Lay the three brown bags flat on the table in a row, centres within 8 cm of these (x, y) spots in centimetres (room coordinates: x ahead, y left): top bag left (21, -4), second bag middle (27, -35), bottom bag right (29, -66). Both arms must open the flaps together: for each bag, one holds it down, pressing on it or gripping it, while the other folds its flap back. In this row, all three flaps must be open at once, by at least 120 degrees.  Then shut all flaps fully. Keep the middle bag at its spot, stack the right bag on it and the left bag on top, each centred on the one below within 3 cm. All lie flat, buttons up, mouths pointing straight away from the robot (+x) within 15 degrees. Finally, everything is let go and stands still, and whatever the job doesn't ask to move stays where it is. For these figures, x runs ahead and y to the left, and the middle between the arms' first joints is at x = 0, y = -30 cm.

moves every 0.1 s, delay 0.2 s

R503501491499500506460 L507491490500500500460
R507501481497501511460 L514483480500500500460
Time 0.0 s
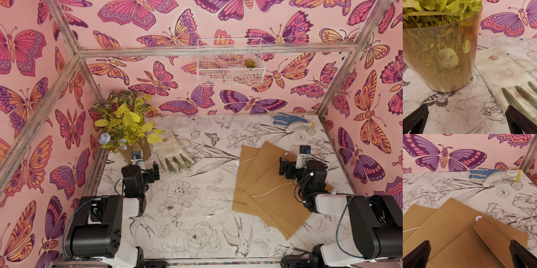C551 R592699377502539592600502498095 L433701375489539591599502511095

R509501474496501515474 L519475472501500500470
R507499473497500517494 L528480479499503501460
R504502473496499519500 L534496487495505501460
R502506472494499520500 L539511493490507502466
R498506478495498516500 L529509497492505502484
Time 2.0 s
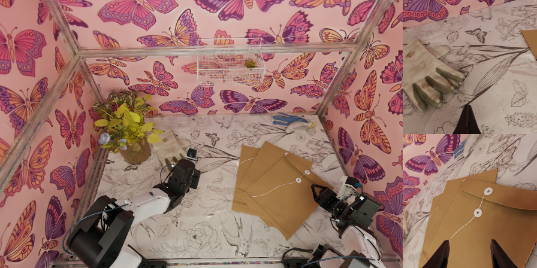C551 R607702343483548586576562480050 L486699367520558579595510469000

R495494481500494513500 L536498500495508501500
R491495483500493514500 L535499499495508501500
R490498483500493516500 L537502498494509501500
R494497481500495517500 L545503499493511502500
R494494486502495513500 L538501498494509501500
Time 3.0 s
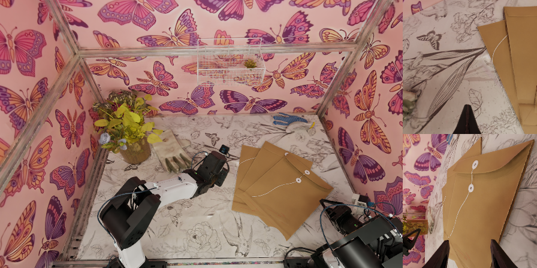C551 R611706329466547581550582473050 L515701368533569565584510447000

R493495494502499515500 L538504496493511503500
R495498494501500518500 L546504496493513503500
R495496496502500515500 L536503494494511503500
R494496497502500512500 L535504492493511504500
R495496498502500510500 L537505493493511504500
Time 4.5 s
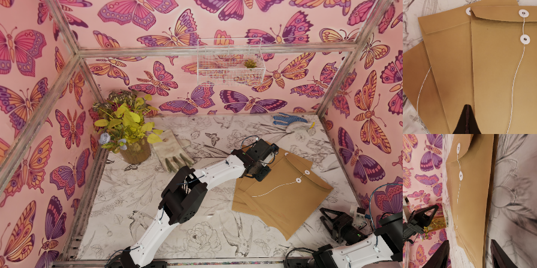C551 R610714324454540580527592470050 L560708369546581536560501420000

R495496500502501504500 L518520495
R494496500501501504500 L512513497
R494499501501501504500 L507512498
R493503502501501504500 L505511499
R495505503501501504500 L504512499
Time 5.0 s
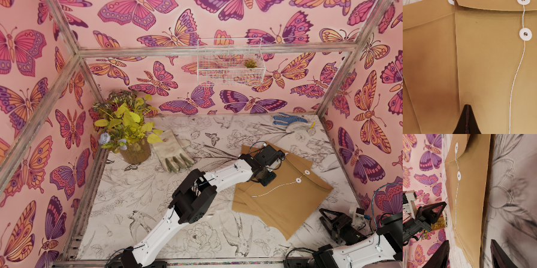C551 R610715324455540580527591470050 L566716367545583532557501418000

R497505504501501503500 L504515499
R498505504 L503517498
R497505504 L502519497
R497506504501501503500 L502519497
R497506504501500503500 L502519497
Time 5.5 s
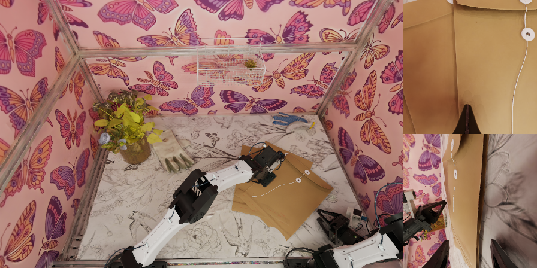C551 R609718324455539580526592470050 L567718368545583533557501418000

R497506503 L503516498
R497506502 L502513497
R498507500 L502511497
R498507500 L501511497
R498507499498498499500 L501511496
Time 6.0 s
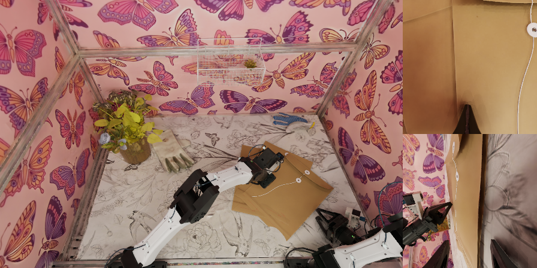C551 R609718326455535582522593472050 L567720368546583533557501418000

R498507499498498498500 L501511496
R498507499498498498500 L500511496
R498507498497498498500 L499510496
R498506498497498498500 L498510496498500502500
R498506498497498498500 L497510496498500502500
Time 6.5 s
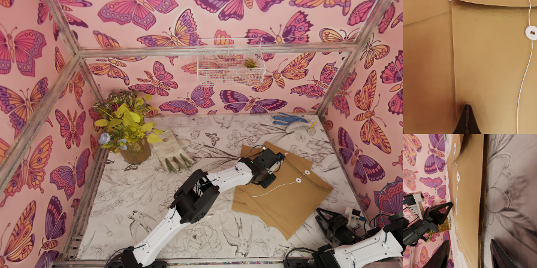C551 R609718326455534583522594473050 L568720368547582534557501418000

R498506498497498498500 L497510496498500502500
R499506497497498498500 L496510496498500503500
R499506497497498498500 L496510496497500503500
R499506497497498498500 L496509496498500503500
R496501503497498498500 L496509496498500503500
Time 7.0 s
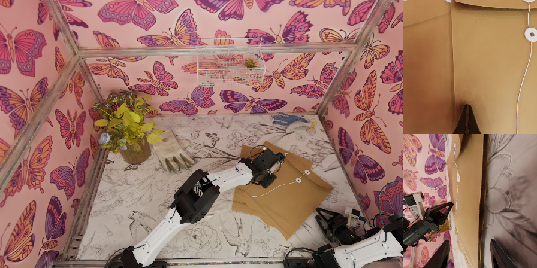C551 R608718326455534583521594473049 L568720368547581534557501418000

R493497508497499498500 L496509496498500503500
R491497511497499498500 L496509496498500503500
R493496512 L496508496498500503500
R495496513499503501500 L496508496498500503500
R495496513500504502500 L496508496497500503500
R498495511502504503486 L496509496497500503500
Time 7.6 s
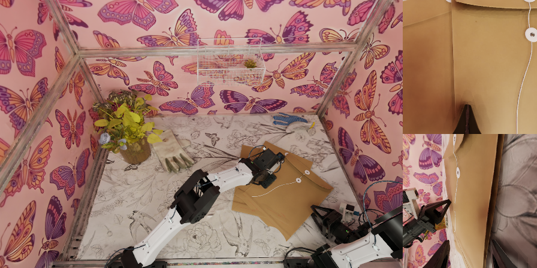C551 R604718329453538580526592472049 L568721368547581534557501418000

R502494508503503505486 L496508496498500502500
R504484506506503507472 L496508496498500502500
R503474505509502508479 L496509496498501502500
R502464505508502507474 L496509496498501502500
R501456505508501506484 L496509496498501502500
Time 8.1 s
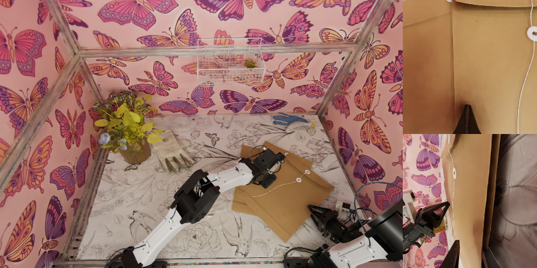C551 R603719332454539580525592469021 L568721368547581534558501418000

R500461504505502504493 L496509496497501503500
R502476501499502501500 L495509495497501503500
R502485501 L495494495497501503500
R502488501 L494479495497501503500
R503490501501501503497 L494466496497501503500
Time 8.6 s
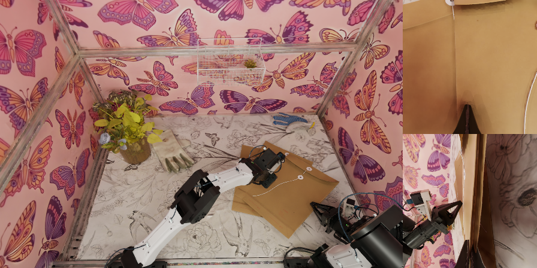C551 R602710332454535582524593473004 L569720369548581535558501418000

R503491502501501503497 L496462497
R503491501501501503497 L502453501
R502492501501501503497 L507445505503500495500
R502492501501501503497 L510440508505500492500
R500494501 L511441509506500491500
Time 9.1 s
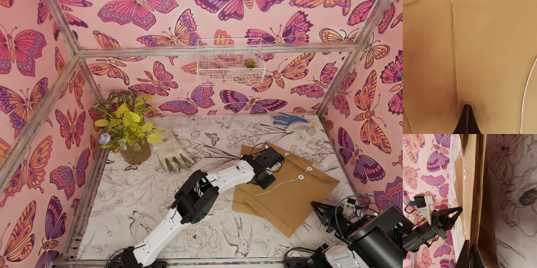C551 R603709333454536581523593472004 L564719365539588528557501418000

R500495501 L509445509506500491500
R500496501 L510444510506500491500
R500496501 L512443511507500490500
R500497501 L513443512507500489500
R500498500 L511447511507500490500
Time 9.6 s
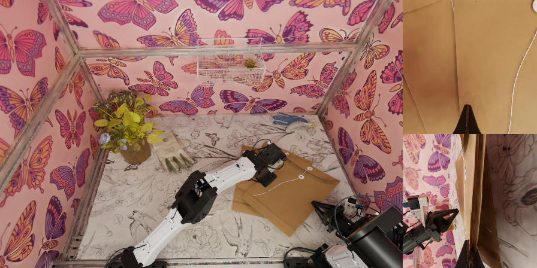C551 R603708333454535581522593472004 L564714364537589527557501418000

L510450510506500491500
L510452510506500490500
L511455511507500490500
L510459510506500491500
L510459510506500490500
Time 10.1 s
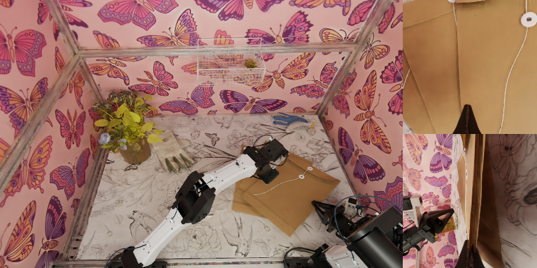C551 R603707333454534582520594472003 L565709365538588527557501418000

L511458511507500490500
L511458511507500490500
L511459511507500490500
L509463510506500491500
L506471507505500493500
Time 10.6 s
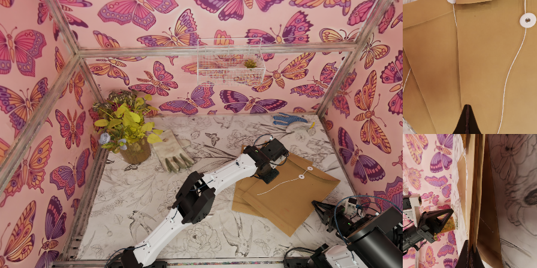C551 R603707333454534582521594473003 L565707365539588528557501418000

L503477504504500495500
L502481502503500496500
L500490501
L499502499
L497511498498500503500
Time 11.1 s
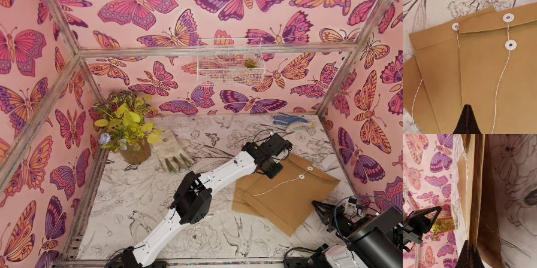C551 R603707333454534582521594473003 L568697367546582533557501418000

L497514498498500503500
L497512499498500503500
L497512498498500503500
L498510499
L498509499
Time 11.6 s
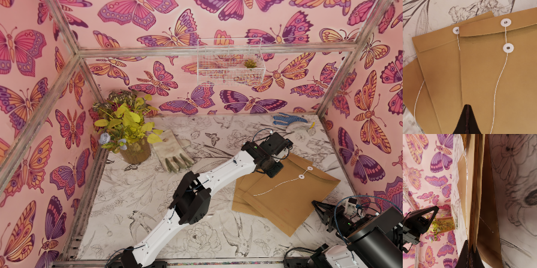C551 R603707333454534582521594473003 L568696367547582533557501418000

L499509499
L499508499
L500507500
L500507500
L500506500
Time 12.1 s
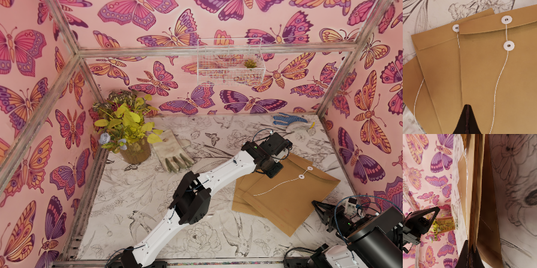C551 R603707333454534582521594473003 L568697367546583532557501418000

L501502501
hold
L501498501
L501497501
L501496501
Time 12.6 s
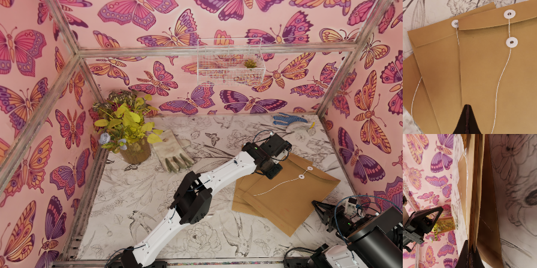C551 R603707333454533582521594473003 L568700366544584531557501418000

L501496501
L501496500
L501496501
L501496501
L501496501
R488481501500499499497 L484482493500496499500
R475461503500497499497 L466469485500492500500
R463458504500494500497 L455461482500490500500
R455468502498493506497 L458446487503489496500
R453483501494493511497 L463446493505489494500
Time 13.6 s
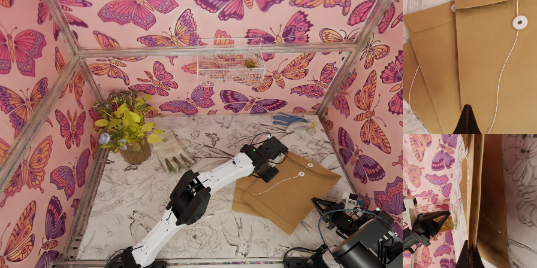C551 R600700334454535582529593477003 L561701362540587529559500419000

R468494500493497511497 L472465498503491496500
R471494504496497507497 L467479498502491498500
R469493508498496504497 L462486497501490499500
R459494509499493502497 L452486493500490500500
R473493509501497502497 L465479498502491498500
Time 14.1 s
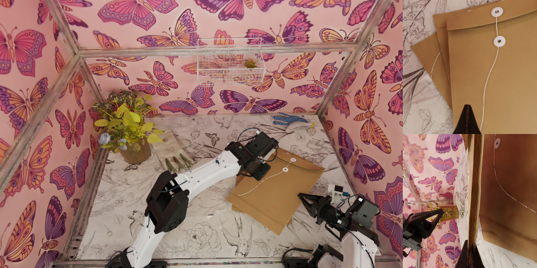C551 R583693334443535575527593476003 L549687358540585534566500425000

R477490513502500501497 L465477500503491497500
R475490515503499501497 L462483499503491498500
R463488514505495500497 L452491496501490500500
R475488513506498500497 L462490499501492499500
R476487515506500500497 L462489500502492498500
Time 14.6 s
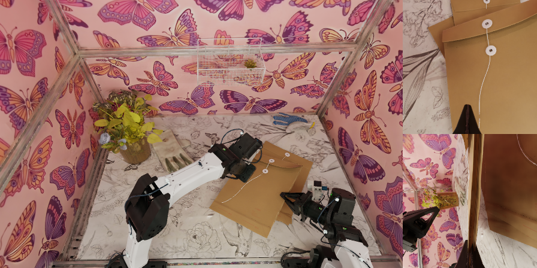C551 R567693335433537564528593475003 L534685356536586537572500431000

R472485517507499500497 L460491499502491499500
R462484516507495500497 L452494496501490500500
R473481516509498501497 L463493498502492499500
R473474520512499502497 L462493498502492499500
R467469520513498503497 L460495497502492499500
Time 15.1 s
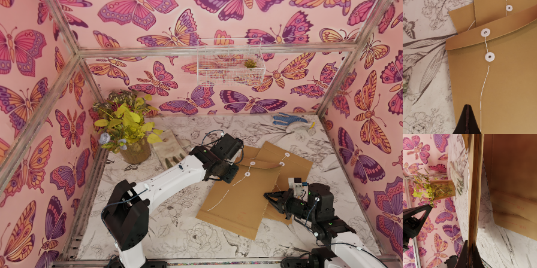C551 R553696335427542554532591473003 L519683355532586539578500438000

R456467519513494504497 L452496496501491500500
R467470518512497504497 L462495497501493500500
R468472516512497505497 L463494496501493500500
R464471513513496506497 L460498493500493500500
R454472511512493506497 L452501490499492501500
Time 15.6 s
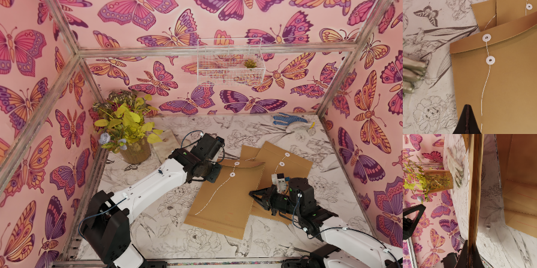C551 R541696337424544548536590475003 L505682355529585543584499446000

R464473510511495506497 L462500491500494501500
R464473509511496506497 L463499489500495501500
R461474508511495507497 L461502487499495501500
R452478504510493507497 L453504485498494502500
R463479505509495507497 L462502488498495502500
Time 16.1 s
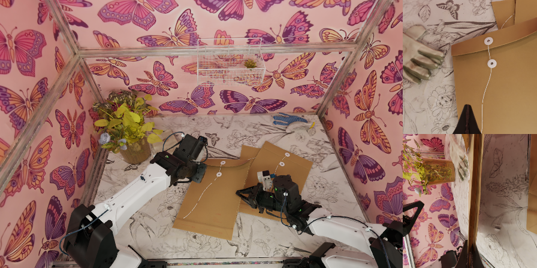C551 R528695338420543542538590480003 L491681354525585546589499454000

R463477505509495507497 L465502486498496502500
R459475505509494508497 L463504483498496501500
R450478502509492508497 L455506480497495501500
R461480501508494507497 L464504483498496501500
R462480501508495507497 L467504483498497501500
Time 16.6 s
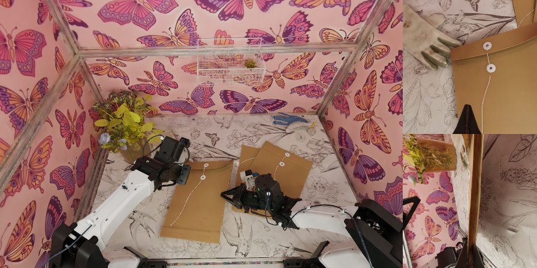C551 R513697336416543533540590485003 L475680352520585548593500463000

R459479501507494508497 L465507482497497502500
R450480500507492508497 L458508479496496502500
R461481500506494508497 L467506482497497501500
R462482499506493507497 L469506481497498501500
R460483498506493507497 L467507481496498501500
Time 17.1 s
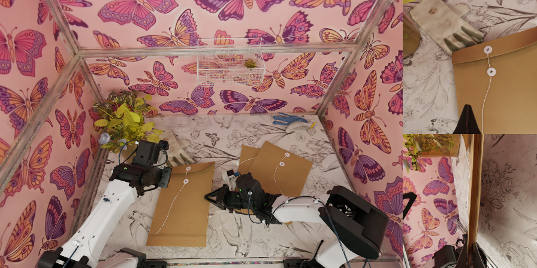C551 R498698334413542525541591490003 L459680349514585550596500473000

R452485497506491507497 L460508479496496501500
R463486496506492507497 L471507481497498501500
R471490497505494507497 L474507480497499500500
R475491497506496507497 L473507481497499500500
R473492497506496507497 L468508481496498499500
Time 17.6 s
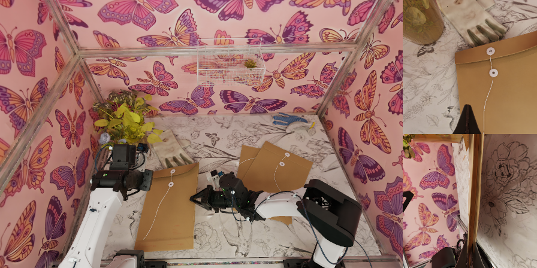C551 R486700334411542518541591493003 L445679346509586550598501481000

R475490496506496507497 L473508482497499500500
R479492499506497507497 L489507485497502499500
R482496500505498507497 L501506488498504499500
R483499500505499507497 L506506490498504498500
R486499499505499506497 L505506491498503498500
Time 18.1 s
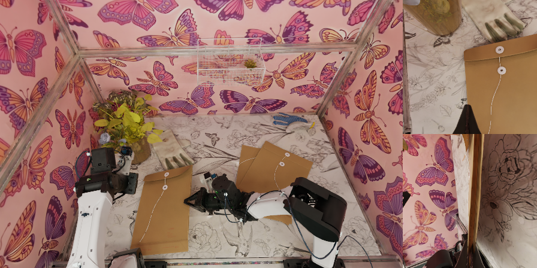C551 R480703333410541516540591495003 L432680342505587550599502487000

R489499498504499505497 L505506491
R491499498503499504497 L505506491
R492500498502499504497 L504505492
R492502498502499503497 L502503495
R493504497502499503497 L501501498
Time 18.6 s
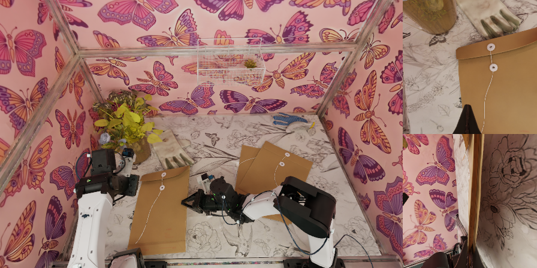C551 R477706333409538516538593498003 L434681341507587548599500484000

R493504497
R494502496
R495501496
R496500496
R496500496
